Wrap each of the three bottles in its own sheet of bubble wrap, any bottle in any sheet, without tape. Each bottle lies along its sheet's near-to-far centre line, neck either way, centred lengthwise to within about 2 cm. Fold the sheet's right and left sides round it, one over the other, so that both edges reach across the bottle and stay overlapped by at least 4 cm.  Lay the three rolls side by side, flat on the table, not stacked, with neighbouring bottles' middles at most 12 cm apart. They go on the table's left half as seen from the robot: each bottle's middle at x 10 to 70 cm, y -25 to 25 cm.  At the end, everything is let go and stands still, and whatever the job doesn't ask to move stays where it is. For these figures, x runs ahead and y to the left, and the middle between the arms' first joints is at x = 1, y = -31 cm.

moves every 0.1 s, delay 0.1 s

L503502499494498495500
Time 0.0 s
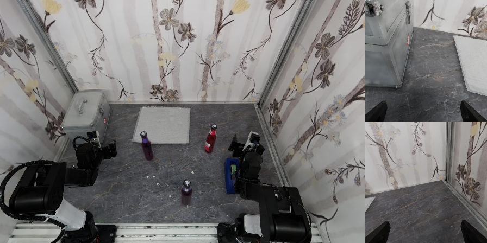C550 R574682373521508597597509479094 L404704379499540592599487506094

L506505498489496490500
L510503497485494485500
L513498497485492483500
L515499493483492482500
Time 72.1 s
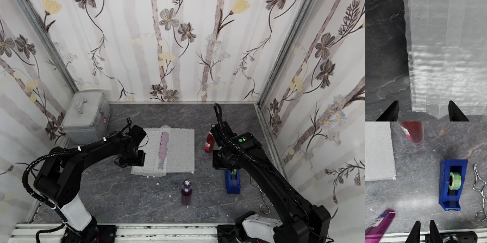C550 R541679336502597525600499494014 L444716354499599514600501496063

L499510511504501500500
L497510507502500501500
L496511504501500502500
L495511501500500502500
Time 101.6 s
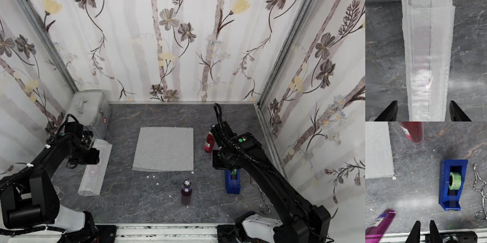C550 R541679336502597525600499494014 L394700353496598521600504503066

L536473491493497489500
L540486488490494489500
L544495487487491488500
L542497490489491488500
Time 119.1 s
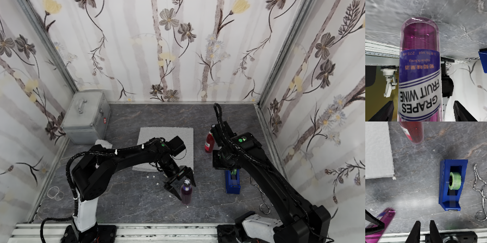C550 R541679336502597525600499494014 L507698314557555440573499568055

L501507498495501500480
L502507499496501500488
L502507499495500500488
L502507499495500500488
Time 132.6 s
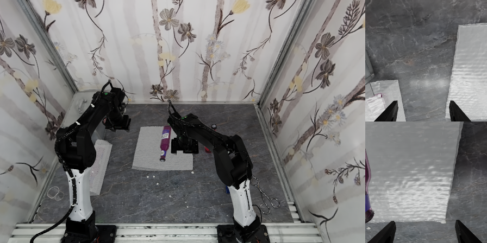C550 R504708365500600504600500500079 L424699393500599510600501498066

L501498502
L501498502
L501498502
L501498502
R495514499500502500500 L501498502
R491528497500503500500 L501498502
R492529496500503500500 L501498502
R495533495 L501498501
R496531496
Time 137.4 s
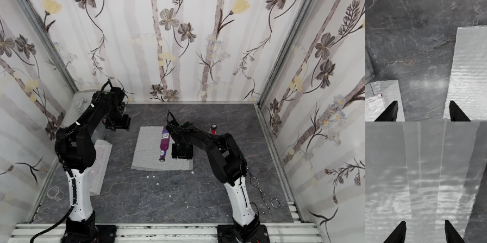C550 R499721365498600504600502498063 L424698394500599511600500499066

R507483501505502496500
R507471499508502497500
R508459497512502497500
R514459496514501499500
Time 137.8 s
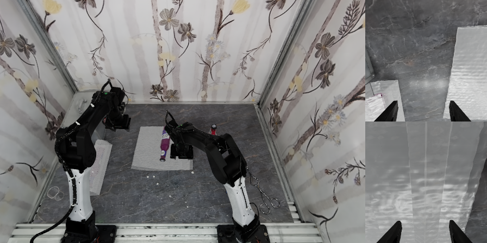C550 R501718366501600508600499497063 L424698394500599511600500499066

R522466495514501500500
R526487496509501499500
R522502500506501499500
R514514504505500500500
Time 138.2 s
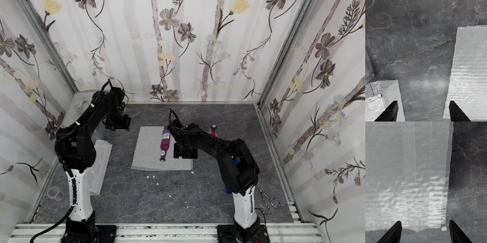C550 R506712363502599515600499497063 L424698394500599511600500499066

R507518503505500500500
R501511503505499501500
R501510501503499500500
R503510498500499499500
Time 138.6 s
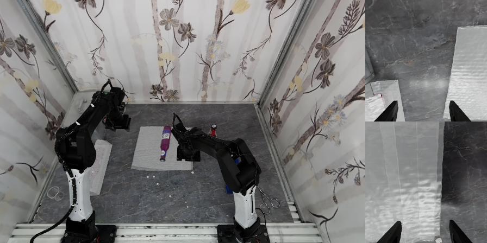C550 R508717363501599517600499496063 L424698394500599511600500499066

R506514493
R507515491497499497500
R506516490496499497500
R505514491497499497500
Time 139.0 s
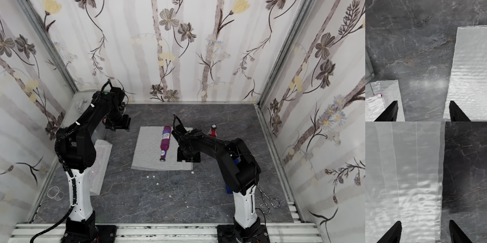C550 R509719362502599516600498496063 L424698394500599511600500499066

R505513490497499498500
R506513490496499498500
R506513490496499498500
R506513489496499498500
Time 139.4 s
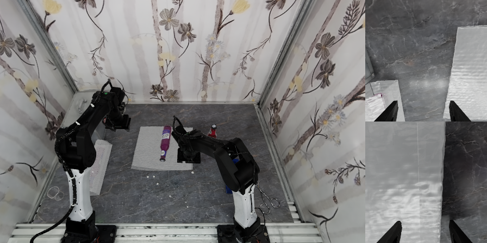C550 R509721362503599515600498497063 L424698394500599511600500499066

R505513489496499498500
R505513489496499498500
R505513489496499498500
R505513489496499498500
R505513489496499498500
R506513490496499498500
R506513490496499498500
R502513490496499498460
R499512490496499498460
R500512489496500496460
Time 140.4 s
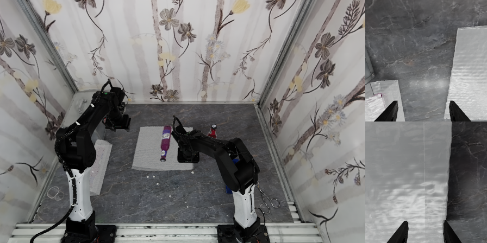C550 R509721362502599516600498497035 L424698394500599511600500499066

R497511489496500497475
R494511489496499498484
R499516487494499497495
R500514487494499497500
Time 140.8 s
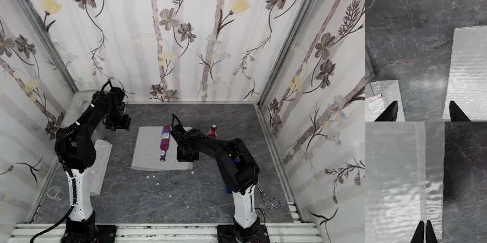C550 R508719363503598517600498496005 L424698394500599511600500499066

R500514487494499497500
R501514488494499498496
R500514488495499498496
R500514488495499498496
R500514488495499498496
R500514488495499498496
R500514488495499498496
R501514488494499498496
R499493494499499500496
R497472501504500502496
R488454501504500502496
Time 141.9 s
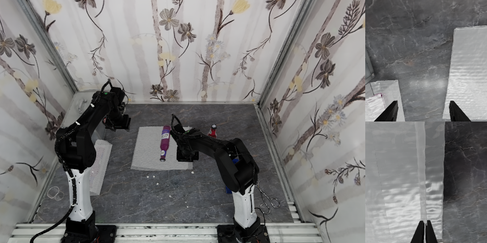C550 R508719363504598517600497496005 L424698394500599511600500499066

R479436501503499503496
R467431501503499503496
R462436499503500503496
R462453498
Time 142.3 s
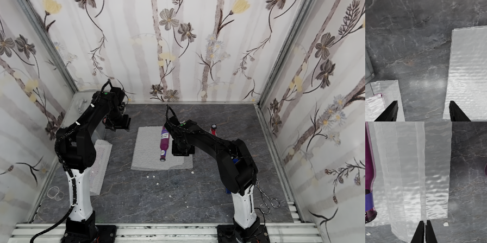C550 R498701364500598519600500499004 L424698394500599511600500499066

R464471497
R479487497500503497496
R479492497500504497497
R475493498500503497497
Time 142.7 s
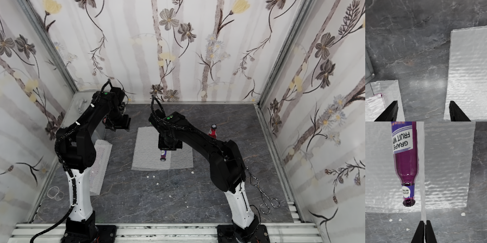C550 R487695365499598520600501499004 L424698394500599511600500499066

R479493498500503498497
R476499497500503499497
R477503498500503498497
R471509499501503499497
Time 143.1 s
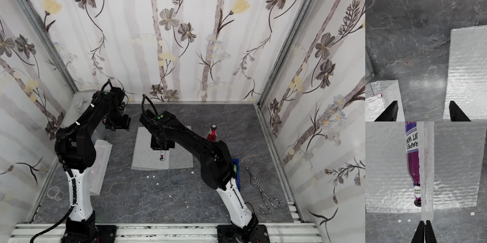C550 R478695365501598519600500499004 L424698394500599511600500499066

R472515498
R483512497
R488509498
R489508498
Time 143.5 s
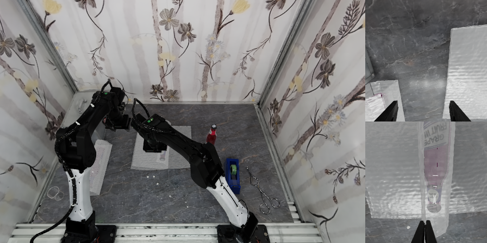C550 R471701365502598519600498499004 L424698394500599511600500499066

R489508499
R490509498
R491509498
R493508498
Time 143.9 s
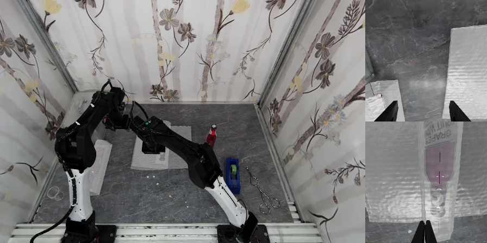C550 R470704365502598519600498498004 L424698394500599511600500499066

R494509498
R494510498
R494510498
R494508498
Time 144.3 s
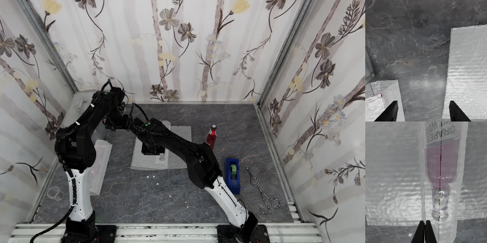C550 R469707365502598519600498498004 L424698394500599511600500499066

R495505498
R495503498
R496502498
R496502498
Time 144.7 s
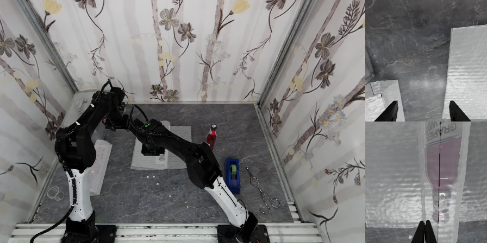C550 R469708365502598519600498498004 L424698394500599511600500499066

R496502498
R496502498
R497502498
R496502498
R497502498
R497502498
R497502498
R497502498
R497502498
R497501498
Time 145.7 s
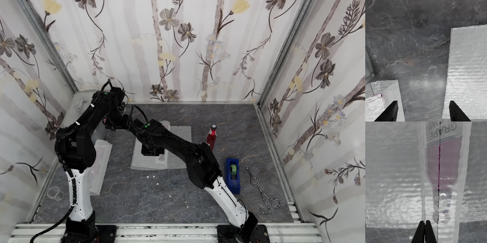C550 R469708365502598519600498498004 L424698394500599511600500499066

R497500498
R498500498
R498500498
R498500498
R498500498
R498500498
R498500498
R499500498
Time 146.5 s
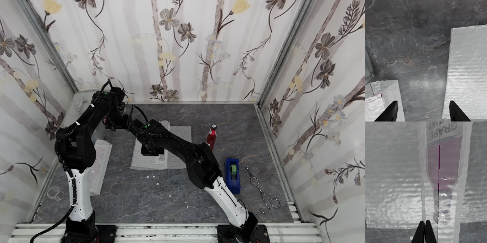C550 R468708365502598520600499498004 L424698394500599511600500499066

hold
hold
hold
R495496499500501500514 L500500500500500500514
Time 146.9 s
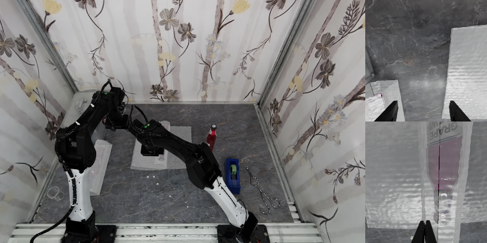C550 R468708365501598520600499497004 L424698394500599511600500499066

R491492499500501500511 L500500500500500500514
R490481500502500500508 L500500500500500500508
R493471499504500499500
R499463499508500498500
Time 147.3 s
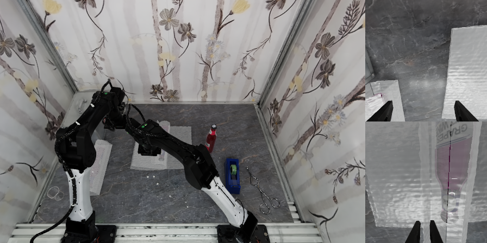C550 R464705365500598521600501497014 L424698394500599511600500499079

R503461500510500497500
R505475500508500497500
R504483502506500498500
R503501504501501500500
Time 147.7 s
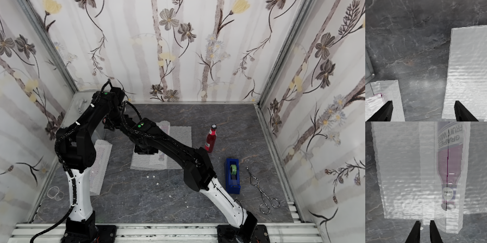C550 R463700364502596527600499497014 L424698394500599511600500499079

R503517505496501500500
R502530505492500501500
R500527504493500501500
R501534504494500501500
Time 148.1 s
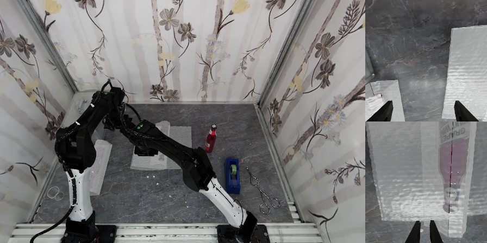C550 R463706363503597522600498497014 L424698394500599511600500499079

R501537504497499501500
R501529503
R499515505501499504500
R493483508503499505500
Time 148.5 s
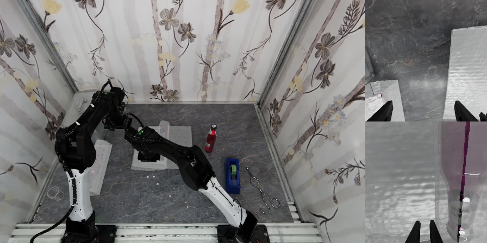C550 R465720362506598517600494496014 L424698394500599511600500499079

R490459509503499505500
R489452509503499505500
R497452505507499502500
R509462498508499497500
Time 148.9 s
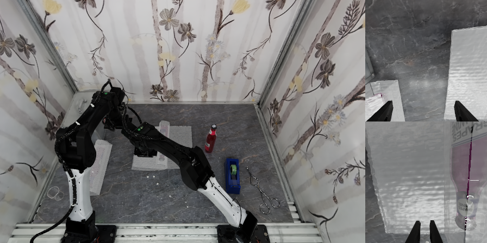C550 R459707366497597524600504496014 L424698394500599511600500499079

R515461496511500494500
R517446498511500498500
R520431501510500501500
R521436504508500503500
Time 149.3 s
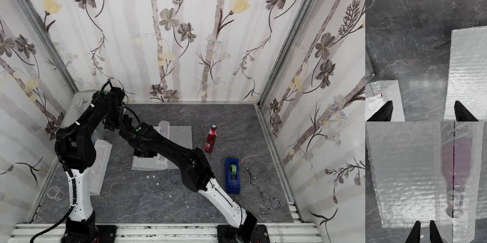C550 R462704363504596528600496497014 L424698394500599511600500499079

R530445503506500502500
R539454502504500501500
R544459502
R543461500503499501500 L511505491499500500500
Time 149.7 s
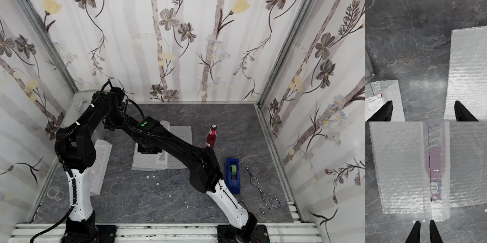C550 R470693362505596529600496496014 L424698394500599511600500499079

R541464496502498502500 L522508481498500500500
R539469492501497502500 L528510476497500500500
R539473488501497503500 L534507476
R539477486501497504500 L533506477500500499500
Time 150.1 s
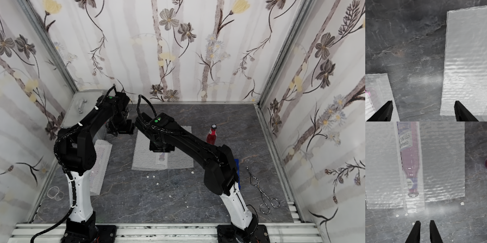C550 R485686359507596527600494495014 L431702386500600506600501497079

R537479485500497504500 L529507478
R536479486501497505500 L529508478500498499500
R536480487501497505500 L530510477
R537483485501497504500 L529510477500498499500
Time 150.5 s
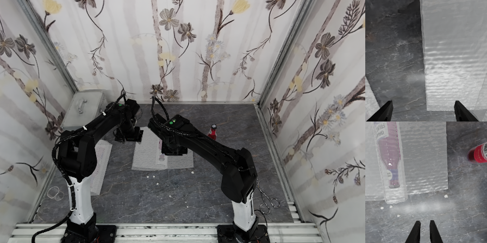C550 R498684353507597525600494495014 L441705377500600504600500496079

R537482485502497504500 L529510476
R538483485502496505500 L529510476500498499500
R537484485502496504500 L528509476
R537486484502496504500 L519506486
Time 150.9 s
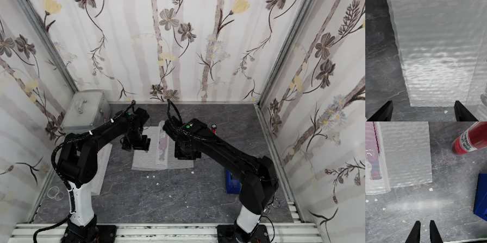C550 R509683348507597524600495495014 L449709368500600502600500495079

R535488483502496504500 L510502495501497499500
R534490483502496504500 L503499503501497499500
R524490489502496504500 L499499503
R519491491502496503500 L499499503
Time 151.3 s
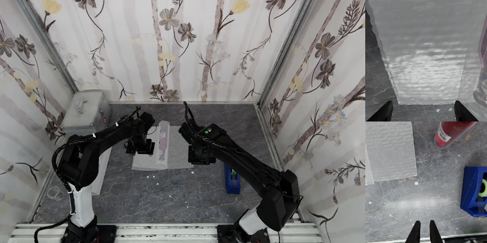C550 R522681342505597523600496495014 L453710365500600502600500496079

R516492492502496503500 L499499503
R517494490502497502500 L499499503
R515492491502497503500 L499499503
R512491493503497503500 L499499503
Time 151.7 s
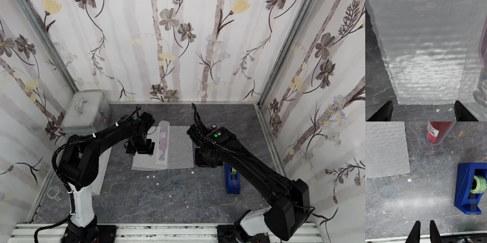C550 R526681339504597523600497496014 L453710365500600502600500496079

R511493494502497503500 L499499503
R510494494502497502500 L499499503
R510494495502497502500 L500499502
R509493495502497502500 L501498502
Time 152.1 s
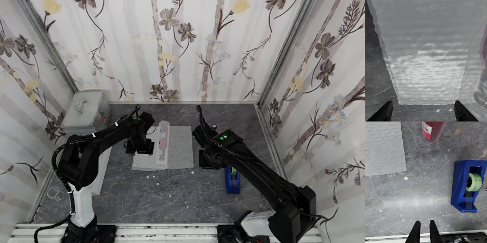C550 R530681337504597523600497496014 L452710365500600502600500497079

R509493495502498502500 L501499502
R506493496502498502500 L501499501
R504493497502498502500
R503493497501498502500
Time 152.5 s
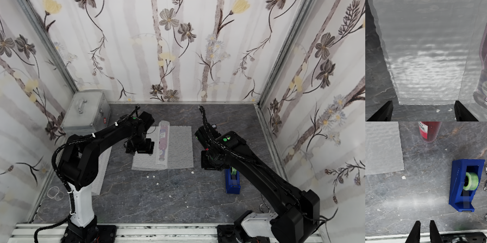C550 R531681337503597524600498496014 L452710366500600503600500497079

R503494497501498502500
R503494498
R502496498
R501496498
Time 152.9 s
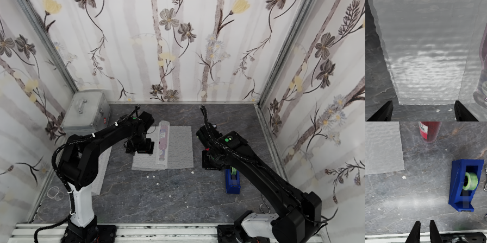C550 R532681337502597524600499496014 L452710366500600503600500497079

R501496498
R501496498
R501496498
R501496498
R501496499
R501497499
hold
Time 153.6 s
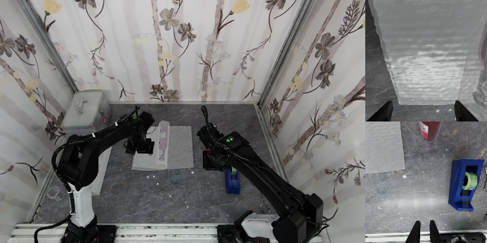C550 R532680336501597525600499497014 L452710366500600503600500497079

hold
hold
L497514497500496500500
L493528493500493500500
L492529492500493500500
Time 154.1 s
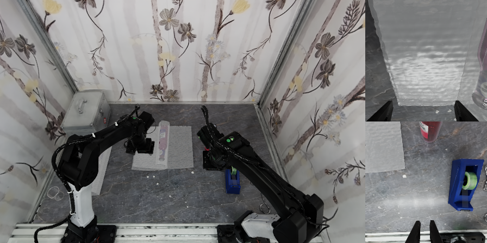C550 R532680336501597525600499498014 L452711366500600503600500499079

L494530494500495501500
L498526501502497500500
L498528500500498501500
L495531495496498503500
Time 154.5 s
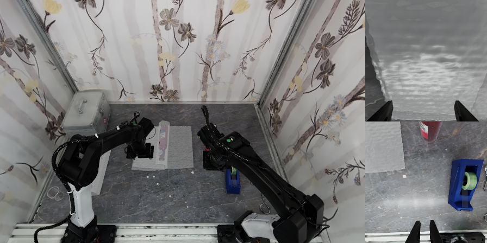C550 R532680336501597525600499498014 L452718364501600504600499503079

L496534488492499503500
L496537481489500502500
L496537477488500502500
L495537476488500502500
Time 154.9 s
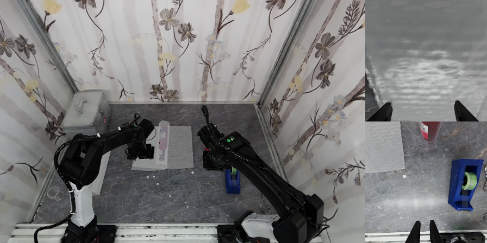C550 R532680336501597525600499498014 L452721365501600504600499504079

L495540473486500502500
L496543470485500502500
L496545468484500502500
L496547467483500501500
L496550465483500501500
L497552463482500501500
L498553461481500501500
L497552464482500501500
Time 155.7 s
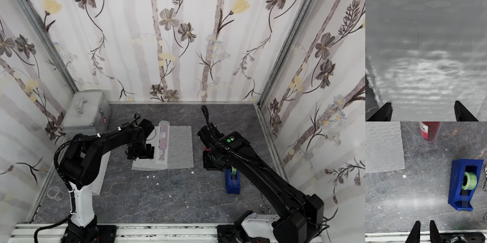C550 R532680336501597525600499498014 L452721365501600504600499504079

L497552464482500501500
L497551464482500501500
L497551464482500501500
L497551464482500501500
L497551464482500501500
L497552464482500501500
L497552464482500501500
L497551464482500500464
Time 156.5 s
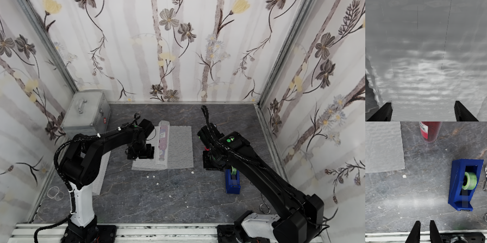C550 R532680336501597525600499498014 L452721365501600504600499504079

L497551464482500501464
L499552464482500500479
L501554462480501500500
L500552462481501500500
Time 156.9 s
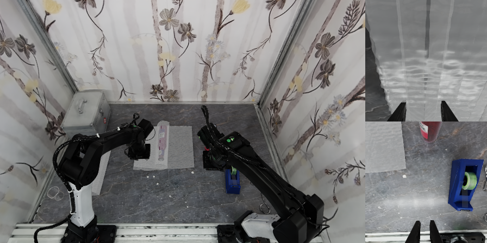C550 R532680336501597525600499498014 L451721365501600504600499505044

L500551462481501500500
L500551462481501500500
L500551463481501500500
L500551462481501500500
L500551462481501500500
L500551462481501500500
L500551463481501500500
L500551463481501500500
L500551462481501500500
L500536472486500501520
L499521481492500501520
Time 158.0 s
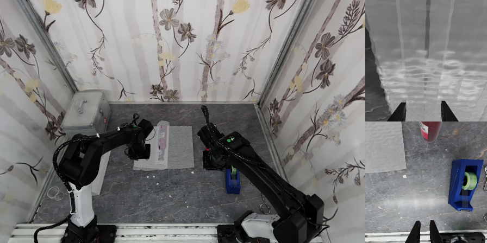C550 R532680336501597525600499498014 L452721365502600504600498505051

L497507490497500503512
L493494500503500505500
L492481498506500505500
L491469496510499505500
